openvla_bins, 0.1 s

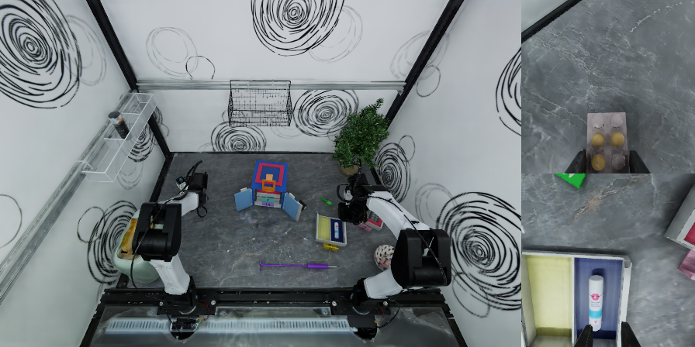R 350 190 888, -1 52 85, 99 14 -8, 23. L -326 121 983, -47 16 87, 68 -56 48, 31. Camera 888, 1 -64 -77

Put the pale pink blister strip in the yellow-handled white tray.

140 115 125 150 126 124 59 145 135 118 126 135 137 66
